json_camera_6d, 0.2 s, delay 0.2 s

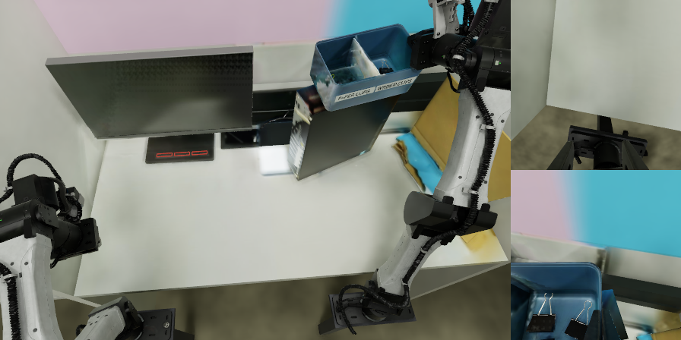R 341 -282 671, -23 -54 81, 96 -26 10, 3. L -385 171 716, -5 36 93, 96 -24 14, 40. Camera 889, -1 -51 -86
{"right": {"position": [0.341, -0.282, 0.671], "rotation": [-0.154, -0.805, -0.573, 0.961, -0.256, 0.101], "gripper": 0.003}, "left": {"position": [-0.385, 0.171, 0.716], "rotation": [-0.270, -0.903, 0.335, 0.962, -0.236, 0.139], "gripper": 0.040}}

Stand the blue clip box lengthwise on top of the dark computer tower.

{"right": {"position": [0.339, -0.289, 0.667], "rotation": [-0.158, -0.778, -0.608, 0.957, -0.273, 0.101], "gripper": 0.000}, "left": {"position": [-0.385, 0.172, 0.716], "rotation": [-0.269, -0.903, 0.336, 0.962, -0.235, 0.140], "gripper": 0.040}}
